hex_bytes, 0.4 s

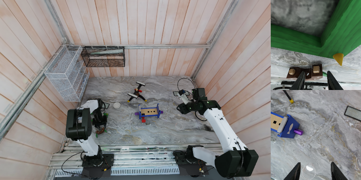R 317 697 409, -23 85 47, 90 0 44, 52. L -255 854 321, 9 94 -33, 96 1 26, 39. Camera 880, 0 78 63, 100 0 0

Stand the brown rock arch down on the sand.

8008008008008008006EB8037FA7F9800800800939
